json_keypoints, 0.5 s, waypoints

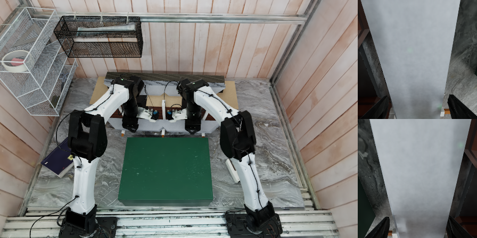R 407 -94 64, -1 -1 -100, 100 -7 -1, 74. L 422 168 65, -1 0 -100, -100 8 1, 74. Camera -123 -11 898, 56 -2 -83, -2 -100 1
{"right": {"points": [408.6, -93.3, 184.2, 360.5, -91.3, 64.6, 454.4, -97.5, 63.7]}, "left": {"points": [423.2, 168.0, 185.1, 375.6, 172.0, 65.4, 469.2, 164.8, 64.8]}}

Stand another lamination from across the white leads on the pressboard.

{"right": {"points": [409.6, -93.3, 188.3, 364.4, -90.4, 67.8, 457.9, -96.6, 69.0]}, "left": {"points": [422.4, 169.0, 187.3, 375.3, 172.6, 67.5, 468.7, 166.0, 67.1]}}
